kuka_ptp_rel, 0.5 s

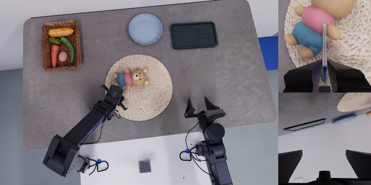R joints 2 4 0 -7 -1 14, 244 -287 128, 97 8 -22, -2 97 25, 88. L joints -37 99 53 -14 -9 -156, 340 99 38, 47 -16 -87, -76 -58 -31, 7. Camera 134 16 1012, 20 -3 -98, -11 -99 1

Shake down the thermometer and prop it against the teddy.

L: PTP_REL {A1 0.00, A2 -0.03, A3 0.04, A4 0.05, A5 0.01, A6 -0.06}
L: GRIP(17.8)
